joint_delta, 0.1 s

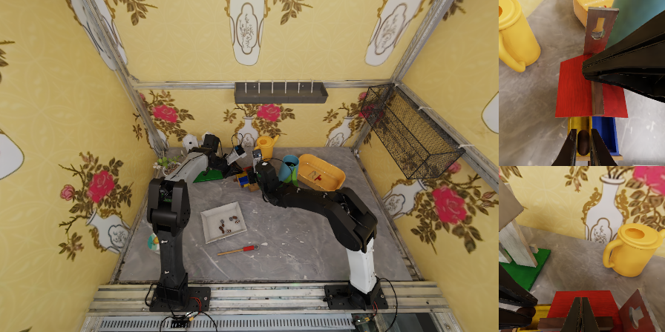R joints 41 120 80 20 21 8, 487 42 154, 89 31 -32, 32 -95 0, 0. L joints -10 123 102 -42 42 49, 477 105 133, 21 -72 -66, -94 -33 6, 12. Camera -59 61 802, 64 0 -77, -1 -100 -1

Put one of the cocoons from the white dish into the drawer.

R501509494459497499500 L498507514516494494498
